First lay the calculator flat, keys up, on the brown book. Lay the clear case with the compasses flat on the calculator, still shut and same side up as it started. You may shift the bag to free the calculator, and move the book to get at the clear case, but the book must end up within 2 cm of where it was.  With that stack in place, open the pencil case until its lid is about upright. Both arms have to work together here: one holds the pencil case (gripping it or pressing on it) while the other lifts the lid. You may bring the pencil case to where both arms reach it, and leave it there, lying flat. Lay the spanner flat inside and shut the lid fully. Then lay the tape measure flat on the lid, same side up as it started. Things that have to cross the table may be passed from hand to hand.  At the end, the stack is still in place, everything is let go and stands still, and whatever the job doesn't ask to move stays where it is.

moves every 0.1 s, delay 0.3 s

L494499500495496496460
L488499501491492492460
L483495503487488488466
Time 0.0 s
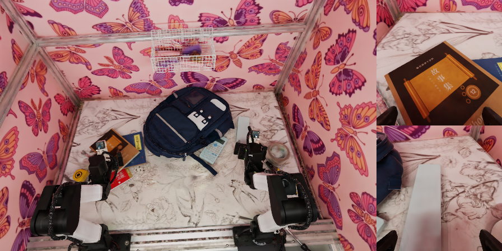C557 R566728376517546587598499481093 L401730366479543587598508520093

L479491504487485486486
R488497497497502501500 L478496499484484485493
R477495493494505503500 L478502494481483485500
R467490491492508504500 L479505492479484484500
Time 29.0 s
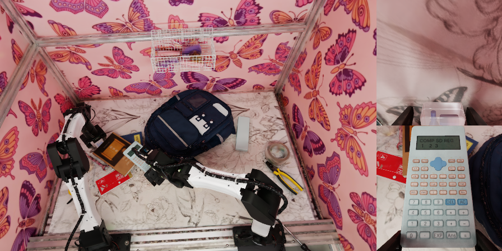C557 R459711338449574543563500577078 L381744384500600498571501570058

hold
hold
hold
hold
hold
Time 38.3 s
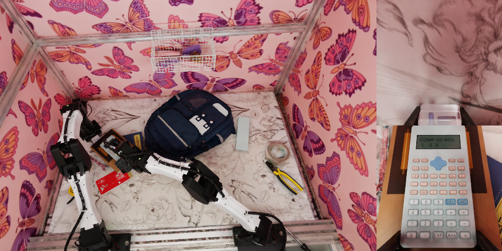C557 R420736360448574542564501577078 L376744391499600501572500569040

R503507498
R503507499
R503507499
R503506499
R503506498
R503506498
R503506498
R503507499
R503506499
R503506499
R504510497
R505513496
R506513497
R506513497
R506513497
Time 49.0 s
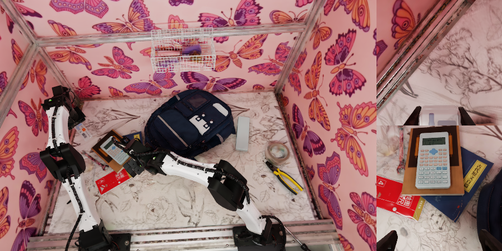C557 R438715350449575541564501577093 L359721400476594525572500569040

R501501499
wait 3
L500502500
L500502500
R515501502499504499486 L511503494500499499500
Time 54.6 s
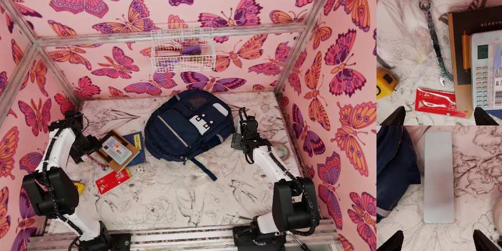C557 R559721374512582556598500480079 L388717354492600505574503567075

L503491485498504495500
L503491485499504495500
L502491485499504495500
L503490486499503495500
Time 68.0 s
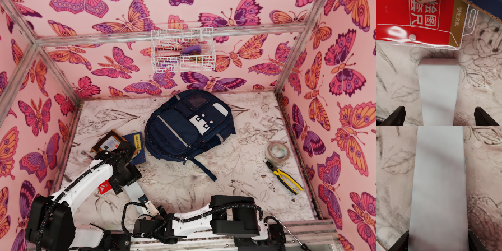C557 R453742298454578543578512562061 L433729326500600501579499562076

hold
hold
hold
hold
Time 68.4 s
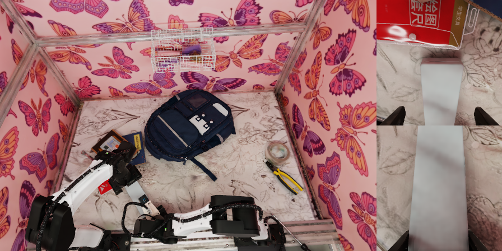C557 R454742298455578544578510561061 L433729326500600501579499562076

hold
L501509500499501500500
L502516500
L503517501
L504518503500502500500
L504517505
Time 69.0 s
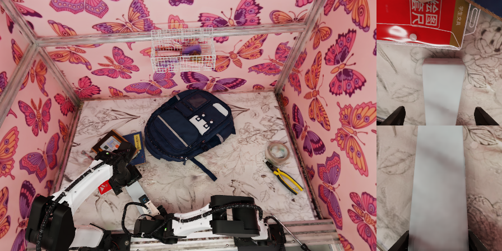C557 R454742299455577545579510561061 L433730326500600501579500562076

L503517505
L503515505
L502514504
L502511503
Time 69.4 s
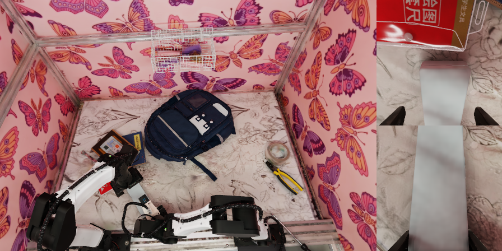C557 R454742299455578545579510561061 L433734325500600500579500561076

L501512503
L501512503
L501512502
L501509502
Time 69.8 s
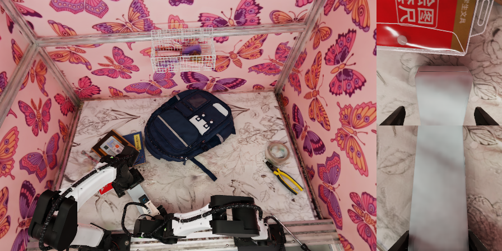C557 R454742299456578545579510561061 L434737326500600501580499561076

L501506502
L501505502
L500505501
L500505501
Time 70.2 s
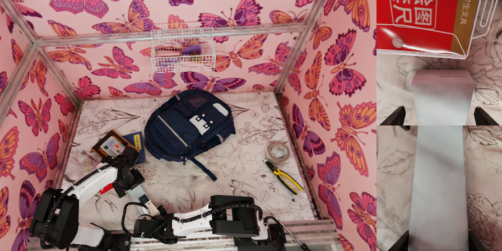C557 R454742299456578545579510561061 L434739326500600501580499561076

L500504501
L500502501
hold
hold
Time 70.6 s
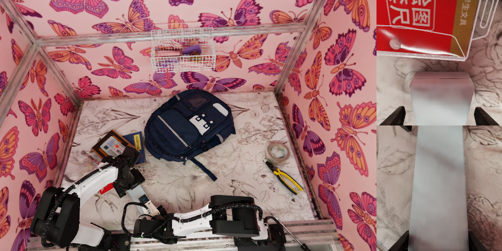C557 R454742299456578545579510561061 L434740326500600501580500561076

hold
L500500500500501500495
L500500500500500500495
L500500500500500500492
L500500500500500500492
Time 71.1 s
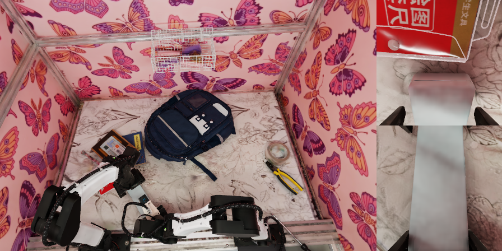C557 R454742299456578545579510561061 L434740326500600500580500561075

L500500500500500500492
L500500500500500500492
L500500500500500500492
L500500500500500500492
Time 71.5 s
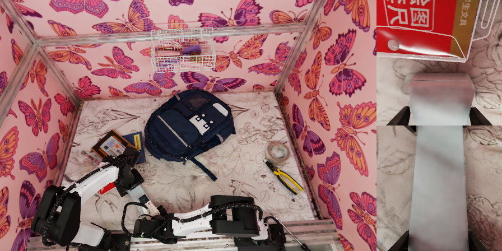C557 R454742299456578545579510561061 L434740326500600500580500560064

L500500500499500500492
L500500500499500500495
L500500500499500500495
L500499499501500498506
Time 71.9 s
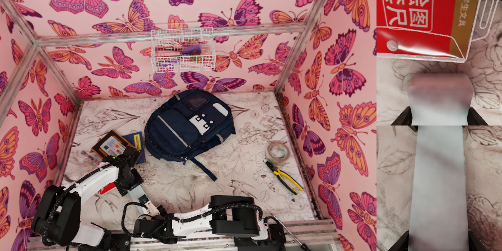C557 R454742299456578545579510561061 L434740327500600501580500560059

L500498499503500495500
L500497499506501491500
L500496499509501487500
L500495499512501483500
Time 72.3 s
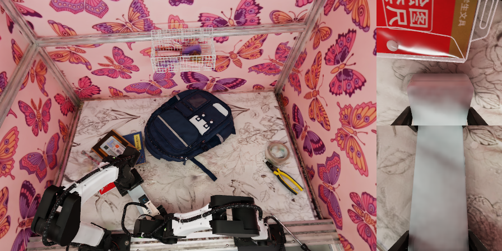C557 R454742299456578545579509561061 L434740327500600501580500560059

L500494499513502480500
L500493499515502479500
L500493499515503478500
L500493499516503478500
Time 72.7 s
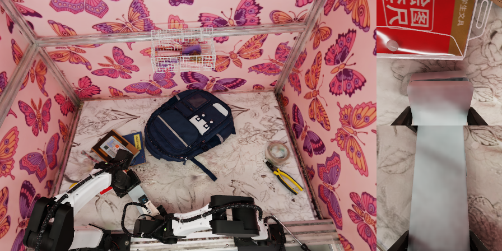C557 R454742298456578545578509562062 L433739326512599510578485560059

R501500500499502501508 L500493499516503478500
L500494499517503478500
L499494498517503478500
L499495497517503478500
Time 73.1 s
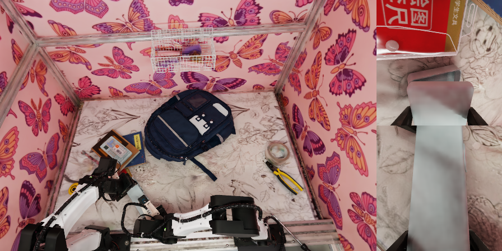C557 R454742298455578544578509562063 L433737325533591525572459556059

L499495497517503479500
R501500501498501502508 L499495497516503480500
R502500501497501504500 L499495497516502481500
R502499500496501506500 L498494497516502481500
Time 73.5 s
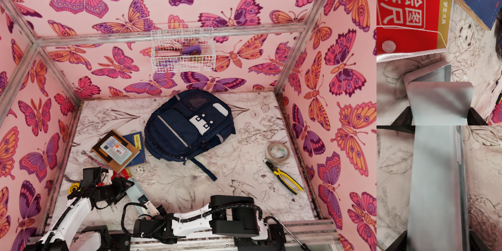C557 R454742298455578544578509562065 L431735325552576539559435547059

R502498499495500507500 L498493498517502481500
R502498499493500508500 L498493498516502481500
R502498500493500508500 L498494498516501482500
R502497500492499508500 L498495498514500484500
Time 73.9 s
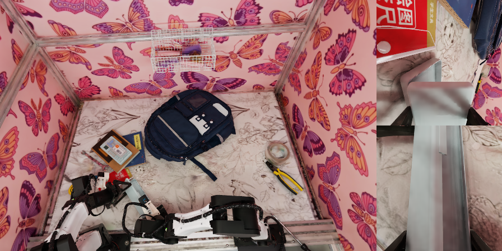C557 R453742298453576544578512562066 L430734324566557549544418535059

R502498499492499509508 L498495497513499487500
R502498499493499507500 L499498497508499492500
R501499498494499504500 L499501497504499497500
R500500497496499502500 L499503498
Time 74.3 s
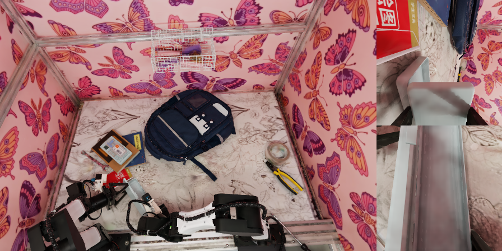C557 R454741299448575541577520560067 L430731324576534555527406521059

R501500498497499501500 L499503498
R501500498497499501500 L499503498
R501500498497499501500 L499503498
R501500498497499501500 L499503498
